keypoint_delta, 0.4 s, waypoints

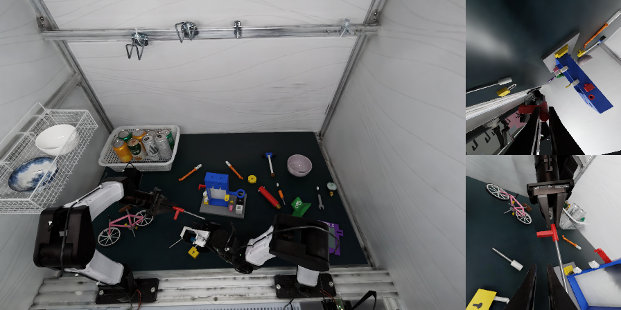R -149 778 317, -78 24 58, 41 -50 76, 15. L -233 766 390, 84 55 4, 34 -56 75, 12. Camera 879, 0 76 65, 100 1 0

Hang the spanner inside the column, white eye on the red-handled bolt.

R500500500502497504498502497 L460464561506452547521457561
